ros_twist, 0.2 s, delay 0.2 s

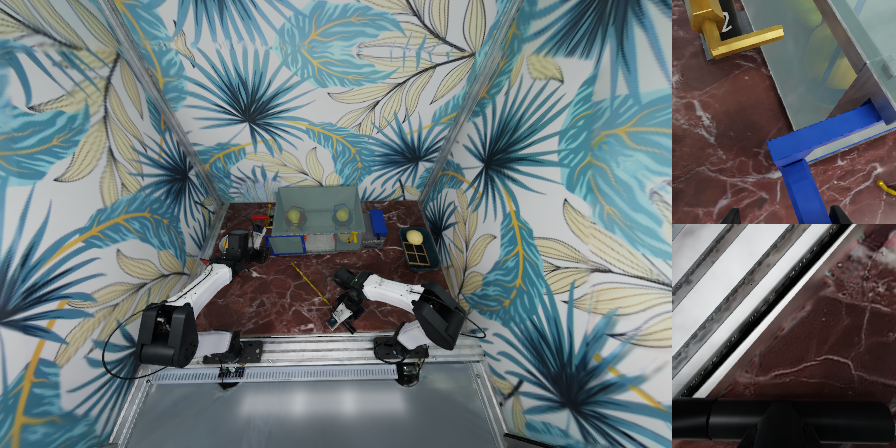R 105 -97 41, -26 27 -93, 74 67 -1, 24. L 366 237 127, 67 -23 -71, -32 -95 1, 47. Camera -105 -34 923, 60 -4 -80, -3 -100 3

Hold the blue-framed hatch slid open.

right_twist: {linear: {x: 0.000, y: 0.000, z: 0.000}, angular: {x: 0.00, y: 0.00, z: 0.00}}
right_gripper: {position: 0.000}
left_twist: {linear: {x: 0.000, y: 0.000, z: 0.000}, angular: {x: 0.00, y: 0.00, z: 0.00}}
left_gripper: {position: 0.048}
